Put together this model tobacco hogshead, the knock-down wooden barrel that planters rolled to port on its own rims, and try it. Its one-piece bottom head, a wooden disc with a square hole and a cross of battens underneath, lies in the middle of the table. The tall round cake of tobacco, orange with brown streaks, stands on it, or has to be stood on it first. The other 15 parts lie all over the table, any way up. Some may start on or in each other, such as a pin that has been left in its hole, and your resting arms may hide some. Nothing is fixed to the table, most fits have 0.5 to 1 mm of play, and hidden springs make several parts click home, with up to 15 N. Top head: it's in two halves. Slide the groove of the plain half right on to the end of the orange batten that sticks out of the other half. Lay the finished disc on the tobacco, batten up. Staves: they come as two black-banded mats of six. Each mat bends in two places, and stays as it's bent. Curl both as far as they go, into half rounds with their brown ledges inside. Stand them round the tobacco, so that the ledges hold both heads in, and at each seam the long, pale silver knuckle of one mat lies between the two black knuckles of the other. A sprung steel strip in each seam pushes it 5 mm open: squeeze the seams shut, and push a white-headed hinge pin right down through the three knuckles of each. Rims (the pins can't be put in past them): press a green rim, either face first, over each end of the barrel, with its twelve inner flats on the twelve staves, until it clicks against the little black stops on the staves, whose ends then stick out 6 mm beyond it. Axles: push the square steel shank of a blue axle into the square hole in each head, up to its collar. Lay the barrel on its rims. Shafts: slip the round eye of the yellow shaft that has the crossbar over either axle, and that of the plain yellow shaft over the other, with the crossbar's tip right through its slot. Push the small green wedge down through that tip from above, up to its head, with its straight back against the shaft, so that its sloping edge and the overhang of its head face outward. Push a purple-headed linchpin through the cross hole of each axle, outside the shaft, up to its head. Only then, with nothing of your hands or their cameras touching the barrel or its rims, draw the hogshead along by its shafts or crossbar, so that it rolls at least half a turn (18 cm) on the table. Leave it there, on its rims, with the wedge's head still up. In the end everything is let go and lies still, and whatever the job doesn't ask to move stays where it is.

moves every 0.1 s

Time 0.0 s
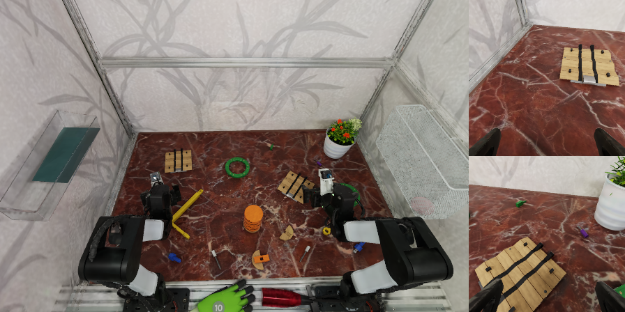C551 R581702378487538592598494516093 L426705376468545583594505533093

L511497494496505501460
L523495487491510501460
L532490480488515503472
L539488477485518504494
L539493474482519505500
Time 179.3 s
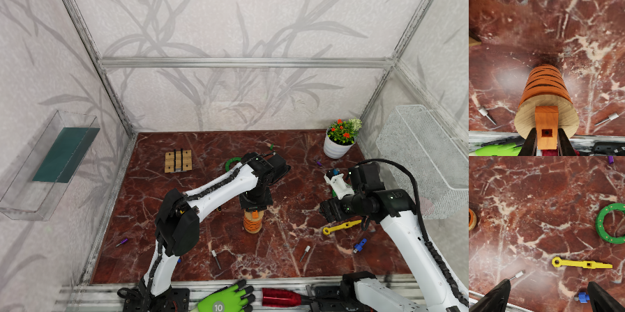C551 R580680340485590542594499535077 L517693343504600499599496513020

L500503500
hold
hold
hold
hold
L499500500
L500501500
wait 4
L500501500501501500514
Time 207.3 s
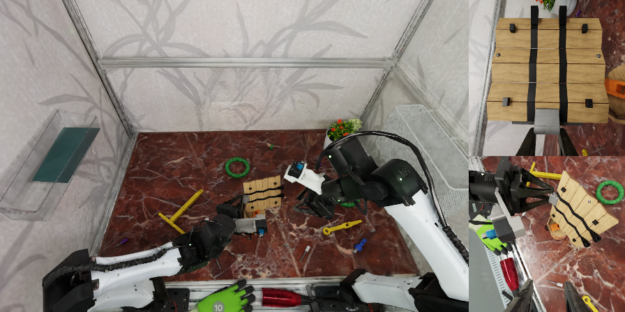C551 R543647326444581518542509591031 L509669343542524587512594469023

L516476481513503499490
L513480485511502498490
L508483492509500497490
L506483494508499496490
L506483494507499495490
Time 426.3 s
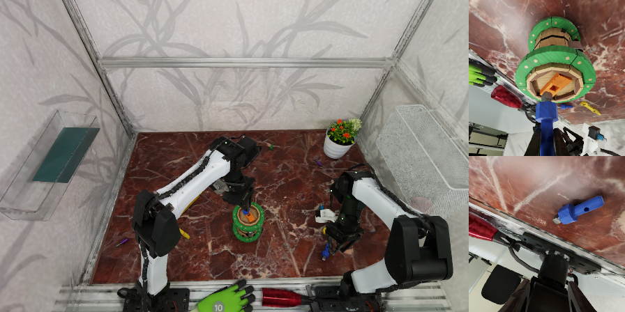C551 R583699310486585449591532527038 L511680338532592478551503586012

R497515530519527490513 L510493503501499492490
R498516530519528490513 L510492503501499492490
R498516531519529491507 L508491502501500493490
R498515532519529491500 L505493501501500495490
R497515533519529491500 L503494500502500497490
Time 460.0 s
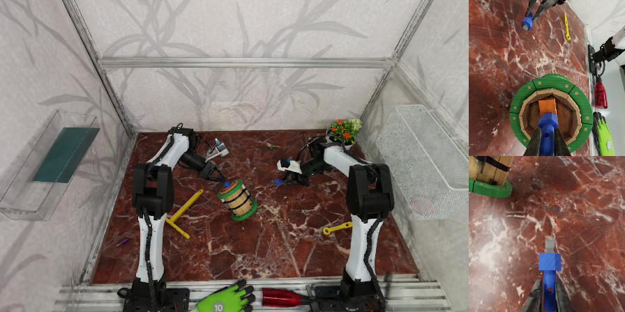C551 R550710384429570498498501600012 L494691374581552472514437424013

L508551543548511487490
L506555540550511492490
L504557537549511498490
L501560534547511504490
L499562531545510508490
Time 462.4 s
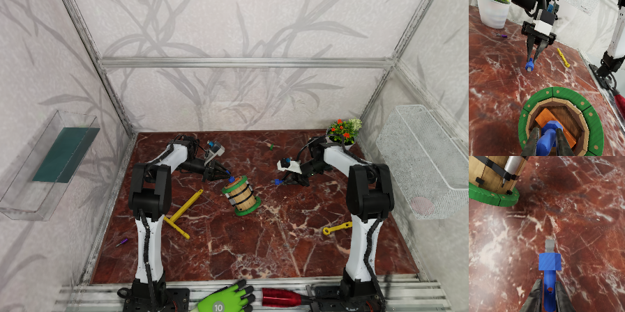C551 R550710384429570497498501600012 L499690380593532484499459409017

L486530501497504543490
L482524499491502541490
L481518496487501537490
L481525504498502525490
L481532513510504513487
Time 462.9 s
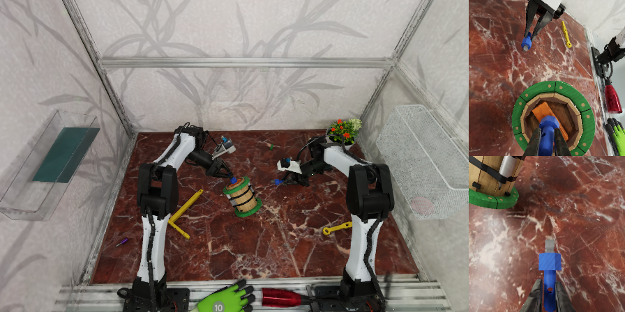C551 R550710384429570497498501600012 L501689378581553475509447416013

L482539520521505503488
L484545524527506499488
L487550525533507498490
L491553527538508500490
L495556527541509503490
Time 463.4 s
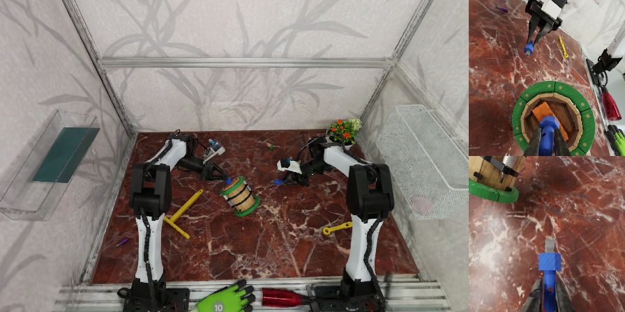C551 R550710384429570497498501600012 L495691378590538481506446416013

L499555528540510507490
L499558528541510509490
L499560526541510512490
L497563525541509512490
L497564524540508515490
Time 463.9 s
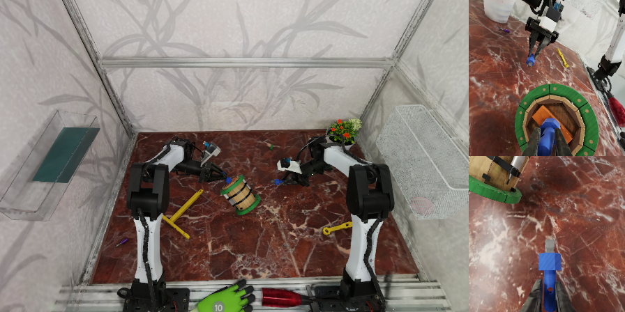C551 R550710384429570497498501600012 L495691380595527486501453412014

L497566523541508516490
L497568522541508518490
L497569521541508519490
L497568520539507522490
L499567519538507524490
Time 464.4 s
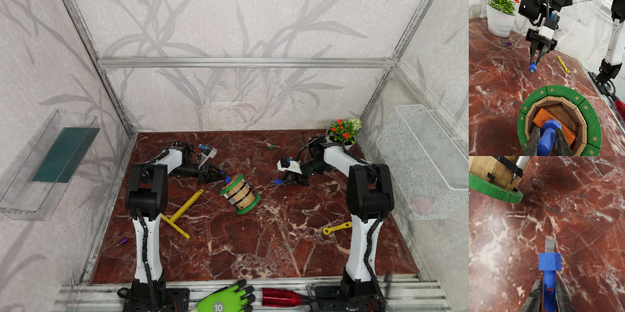C551 R550710384429570497498501600012 L494692381598519490499459409016

L499567519536507526490
L499567519535507527490
L499567519535507527490
L499567519535507527490
L499567519535507527490
L499567519535507527490
L501559515529507532490
L502551512523508536490
L502544509517508540490
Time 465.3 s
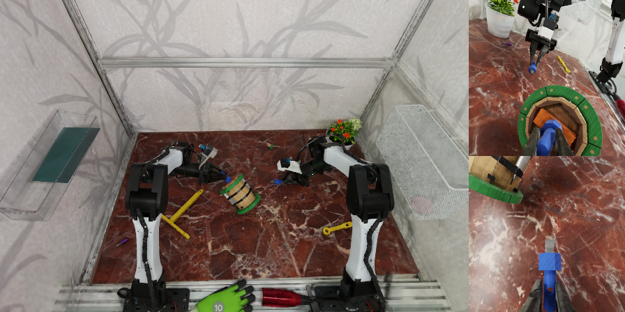C551 R550710384429570497498501600012 L496691381597522489498460408016

L500537506511508543490
L495533503504506543490
L489528500498504542490
L483523498493502540490
L482517497490501537490
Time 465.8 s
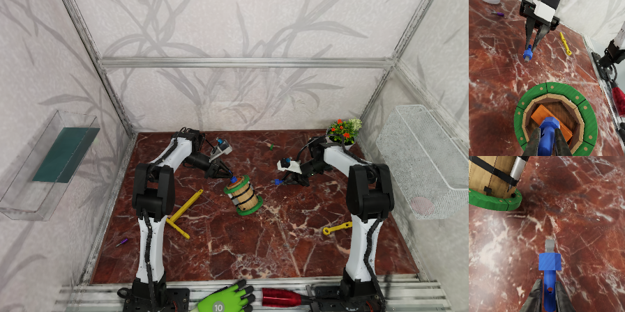C551 R550710384429570497498501600012 L501689379586547479504453412014

L481520503496501528490
L480523510503502519488
L481529516512503509488
L483534522520505503489
L484541524525505499490
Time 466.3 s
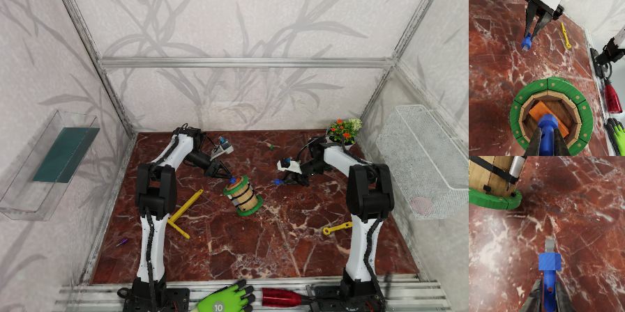C551 R550710384429570497498501600012 L499690378583549476507446416012

L487547526531506498490
L491551527536507499490
L496553528540509502490
L499556529541509505490
L501555528539510509490
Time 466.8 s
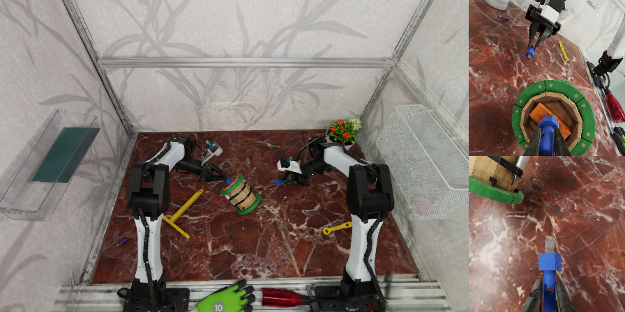C551 R550710384429570497498501600012 L495692379592534484504449414013

L500557526540509511490
L500560525540509512490
L498562524540509513490
L499562523538508516490
L498564522538508517490
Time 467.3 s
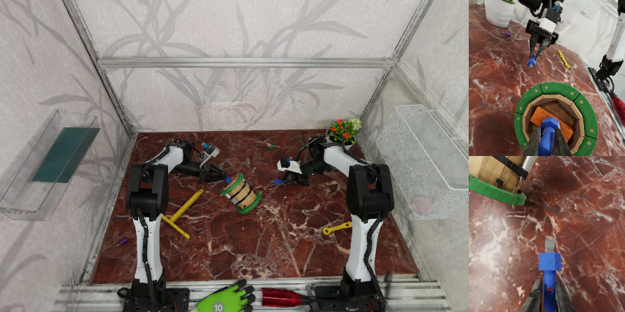C551 R550710384429570497498501600012 L495692380596525488500456410014

L498566522539507518490
L497567521539507519490
L498566521538507521490
L499565520537507524490
L499564520536507525490
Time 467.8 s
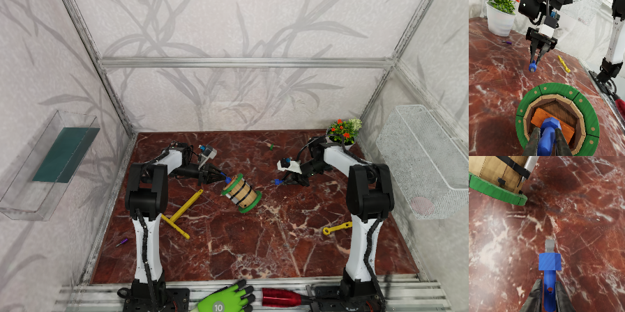C551 R550710384429570497498501600012 L494693381598520490499459409015

L499564520535507526490
L499564520535507526490
L499564520535507526490
L499564520535507526490
L499564520535507526490
L500556516528507531490
L502547513522508535490
L502539510516508539490
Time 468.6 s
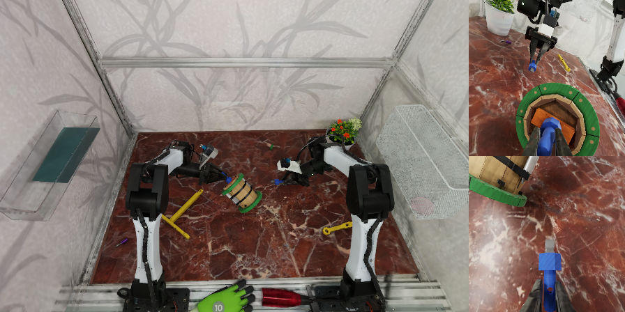C551 R550710384429570497498501600012 L496692381596523488498461408015

L499532507510507542490
L494527503503505541490
L488522500497503540490
L483517499492502539490
L482510498490501536490
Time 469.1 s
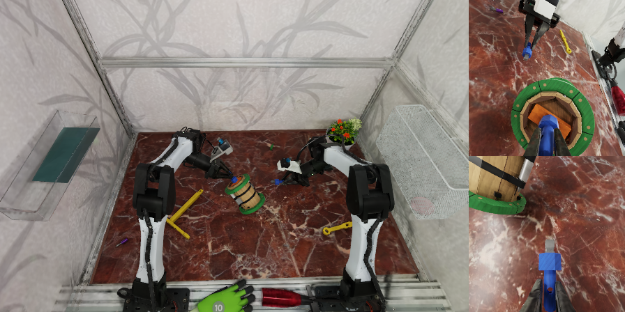C551 R550710384429570497498501600012 L501690378584549478504453412013

L481515505497501525490
L480518510505502515490
L482524516514503505490
L485529522521504500490
L486536523525505496490
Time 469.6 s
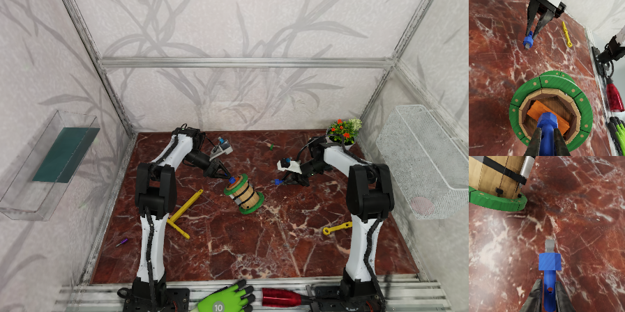C551 R550710384429570497498501600012 L498691378583550476508447415012

L490542524530506496490
L493546526535507499490
L498549527537508501490
L502551528539509504490
L503550528537509507490
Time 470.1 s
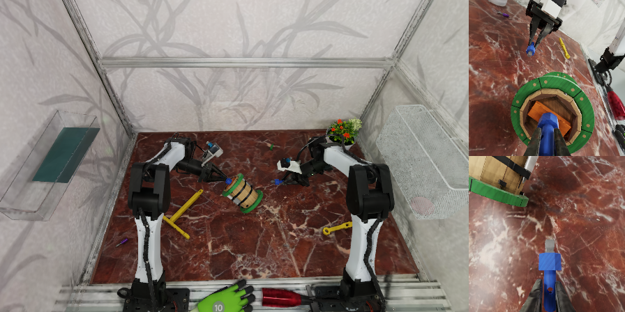C551 R550710384428570497498501600012 L495693379592536483504450414012

L501551527538509509490
L499553525538508511490
L498555525539508511490
L497554525538507513490
L496555525539507515490
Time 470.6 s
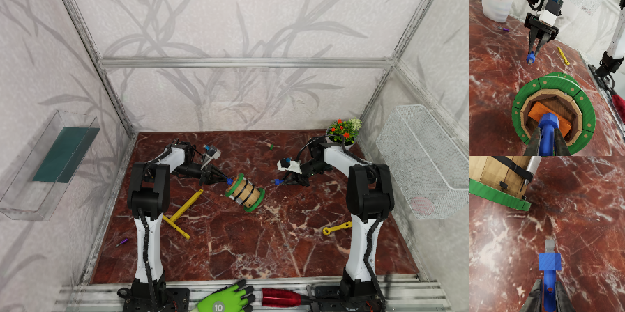C551 R550710384428570497498501600012 L496695379595527486500455411013

L495556525540506516490
L494557525540506517490
L494555526538505519490
L494554526537505522490
L494553526536505523490
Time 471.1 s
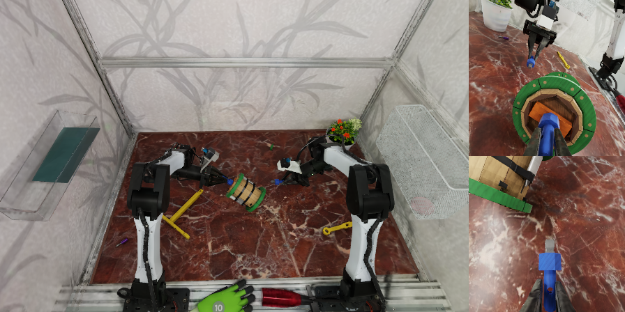C551 R550710384428570497498501600012 L496696379597521488497460409013

L494553525535505523490
L494553525535505523490
L494553525535505523490
L494553525534505523490
L494553525534504524490
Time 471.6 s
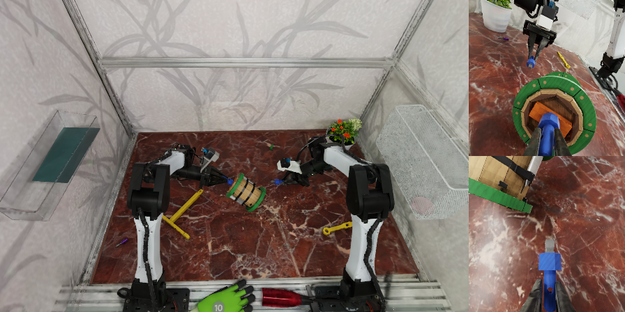C551 R550710384428570497498501600012 L496696379597521488497461408013

L495546522530504521490
L495539519525503518490
L496533515521503515490
L497527512517502512490
L498521509513502510490
L499516507510502507490
L499512505507501506490
L499508503505501504490
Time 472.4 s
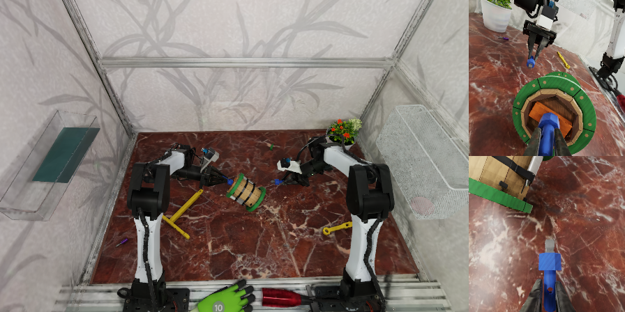C551 R550710384428570497498501600012 L496696379597521488497460408013

L500506502504501503490
L500503502503501502490
L500504502504501502490
L500505503505501502490
L501505504506501502490
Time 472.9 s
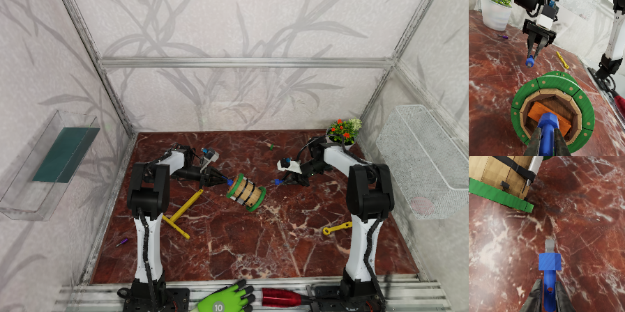C551 R550710384428570497498501600012 L496696379597521487497458409012

L501505504506501502490
L501505504506501502490
L501505504506501502490
L501505504506501502490
L501504504506501502490
L500504504506501502490
L500505504506501502490
L497505502504500503508
L494506500502499503500
L490509497502498504500
L488511495503498505500
L487510493506497505500
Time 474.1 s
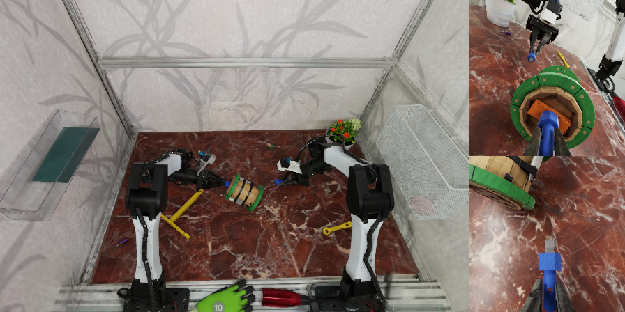C551 R550710384428570497498501600012 L492699377597521490500454411013

L489507492509498506500
L491506491511498506500
L492505494511497507500
L492506494511497507500
L492504495512496507500
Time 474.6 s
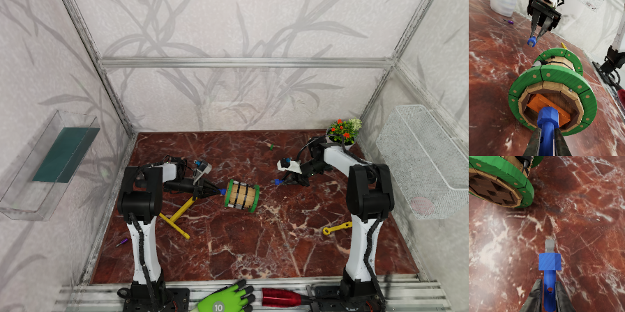C551 R550710384428570497498501600012 L488705371596526494506456411013

L492501497512495505500
L492499499513495505500
L494495504512496504500
L495493506512496503500
L495493506511497503500
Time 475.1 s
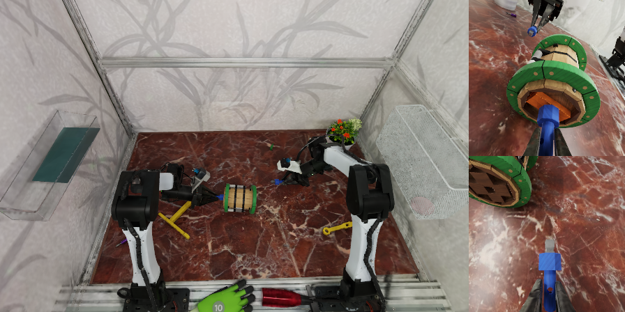C551 R550710384428570497498501600012 L486709366595530499511460409013

L495494505511497504500
L496494506510497504500
L495496506509498504500
L494498507509499505500
L493499507508500505500
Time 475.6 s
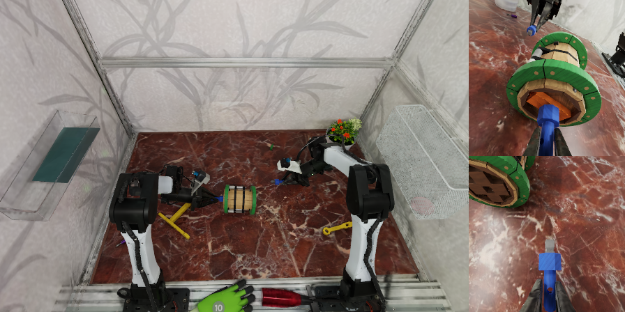C551 R550710384428570497498501600012 L486709365595530501512464407013

L493499507508499505500
L493498507507499505500
L493498508506499504500
L494498508506499504500
L494498508505498504500
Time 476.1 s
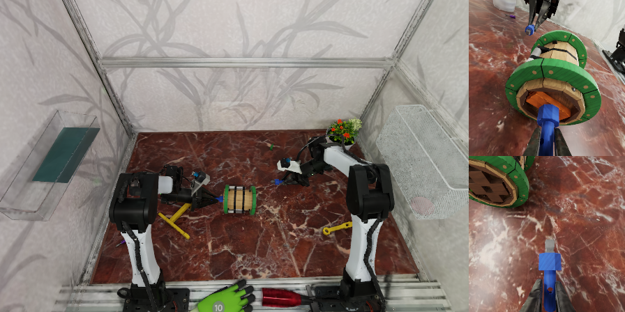C551 R550710384428570497498501600012 L486709365595531501511467406013

L494498508505498504500
L494498508504498504500
L494498508504498504500
L495498508504498503500
L496498507504499503500
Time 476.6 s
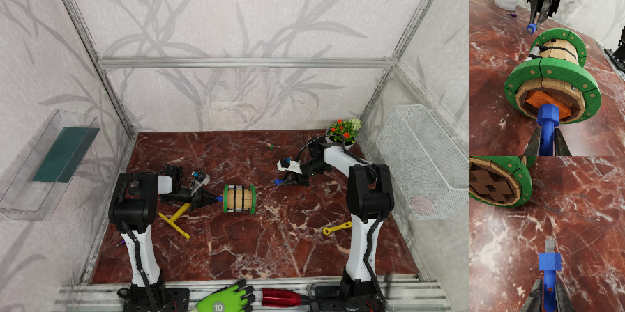C551 R550710384428570497498501600012 L486709365595532501512468406013

L496497507504499502500
L496497507504499502500
L496497506503499502500
L496497506503499502500
L497497505502499501500
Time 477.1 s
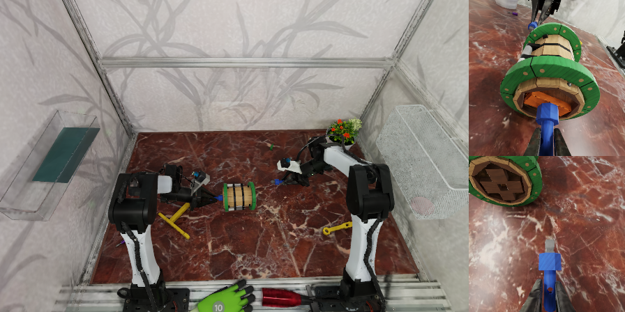C551 R550710384428570497498501600012 L485710366594534502513469406012

L497496504
L498495504
L498495503
L499495502
L500496501
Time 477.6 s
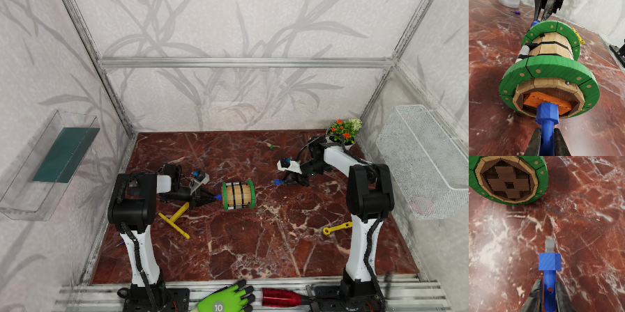C551 R550710384428570497498501600012 L484710367593535503514470406012

L501497501
L501497501
L501497501
L501497501
L501497500
L501497500
L501497500
L501497500
L501497500501500499490
L501497500
L501497500
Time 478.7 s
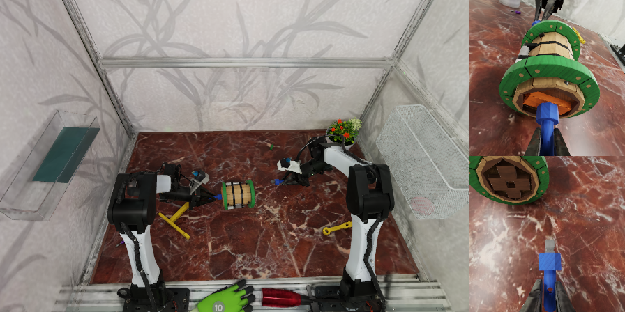C551 R550710384428570497498501600012 L484710367593536503515471406012

L501497500
L501498499
L501498507507501499490
L500498515513503500490
L499498522518504500490
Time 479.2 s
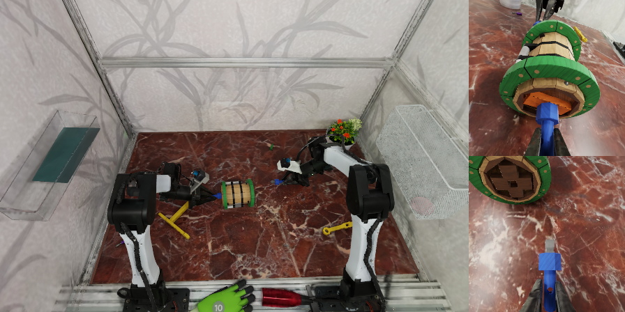C551 R550710384428570497498501600012 L484709369593537505515477404012

L500498528522505501490
R491500504 L501500527522505499490
R482500507 L502503525521506498490
R475500510 L503503524520506498490
R471500512 L504502524520506498490
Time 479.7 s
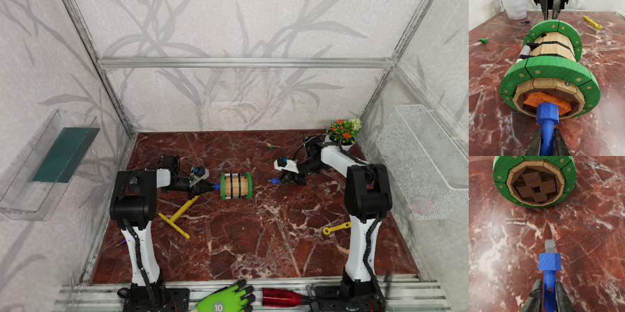C551 R546708384428570497497501600012 L482709379591539512511504401012

R478503512 L504501518516506497490
R483508511 L505501515513505497490
R487512510 L505501513511505497490
R487513509 L505501512510505496490
R487513508 L505502511509505496490
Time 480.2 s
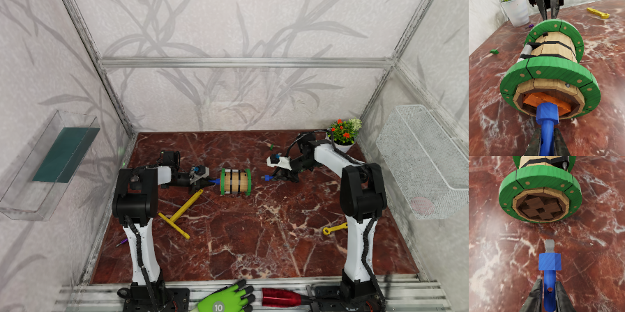C551 R539706387428569498497500600012 L482708385591538515507520402012

R488512508 L505502509508504496490
R492512508 L505502508508504496490
R496513507 L505502508508504496490
R498514506 L505502510508504496490
R498514505 L505502508506504496490
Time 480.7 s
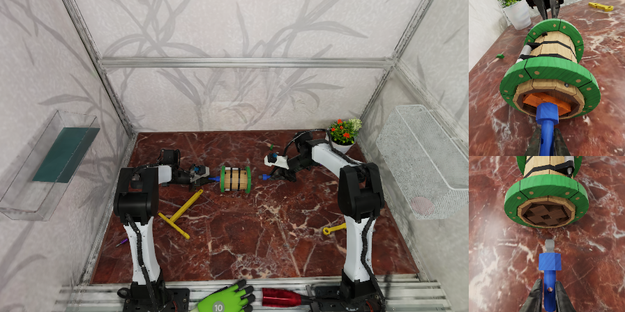C551 R537706387428569498498500600012 L482708388591537517506529404012

R498514505 L505502505504504496490
R498514505 L505503502502504496490
R499512504 L505503500500503495490
R499507503 L505503500499503495490
R500501502 L505503499499503495490
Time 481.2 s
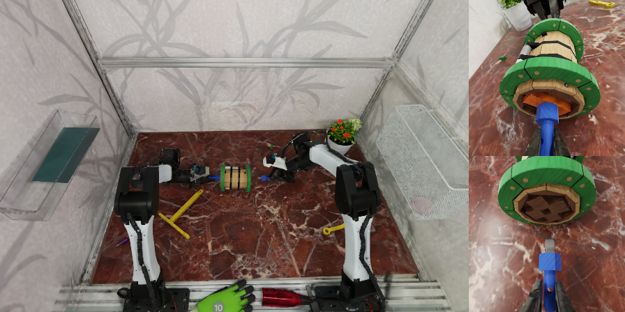C551 R537710388428570497498502600012 L482708389592536517505532405012

R500499502 L505502499499503496490
L505500498499502497490
L504499497500502498490
L503499497
L502499497
L502499497
L501499498
L501499498
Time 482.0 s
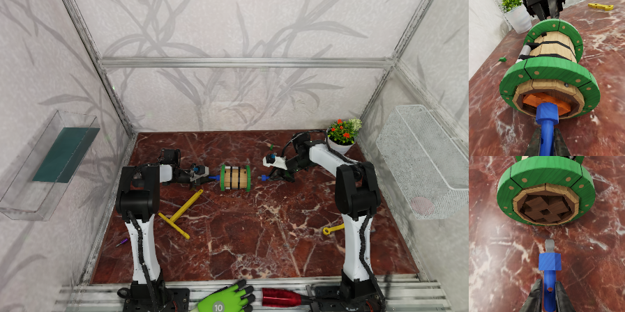C551 R537710389429570498498502600012 L482709390593534516505532405012

L501500498
L501500498
hold
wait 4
R496500499507500501490 L500502499
R493500499514501501490 L500504499
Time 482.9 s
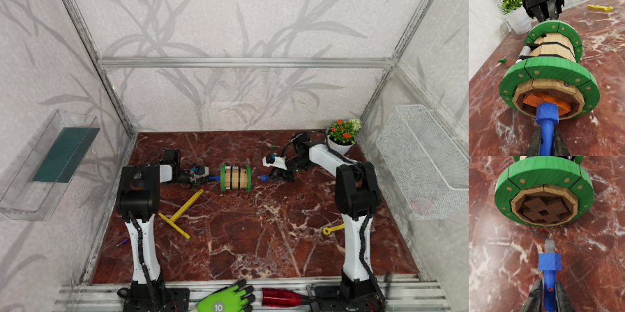C551 R537711389428570499498500600012 L482709390593533516504532405012

R490500497520502501490 L500504499
R488491500525503502490 L500503499
R488483509529503503490 L500502500
R490482514529504503490 L500502500
R493484515525504502490 L499502500
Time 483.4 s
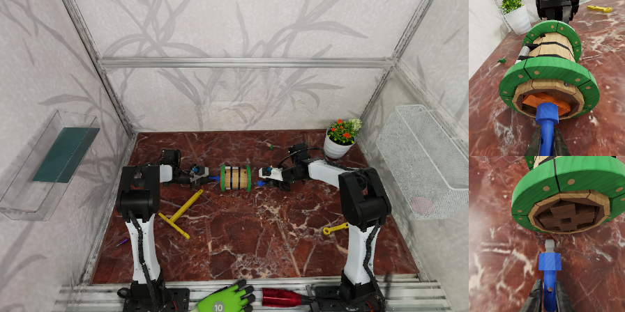C551 R532714384428568514499478598012 L482709389593533515504532405012

R493486513524504502490 L499502500
R493486511524504502490 L500502500
R493485509522504502490 L499502500
R495483510517503502490 L499502500
R498481513513503502490 L500502500
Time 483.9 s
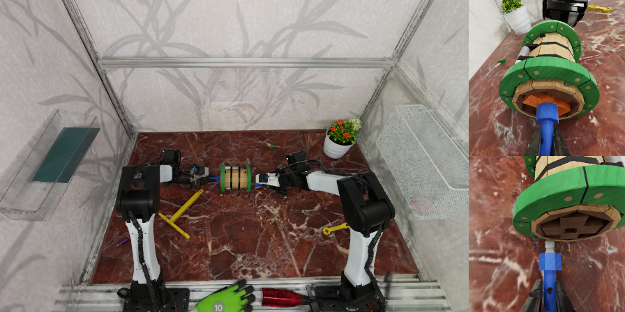C551 R530715385428564527500462592012 L483709389593533515504532405012

R501481511510503502490 L500502500
R502484507508503502490
R502485505507502502490
R502486504506502502490
R501488504505501501490
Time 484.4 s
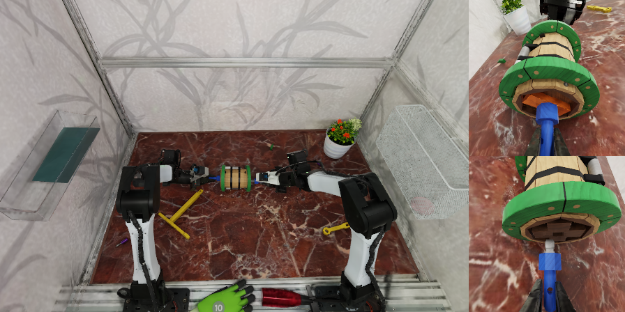C551 R529711387428562532502456590012 L483709389593533515504532405012

R502493503503501501490
R502498501
R502502500
R501502499
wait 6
R498501500
R496501500
R494501500
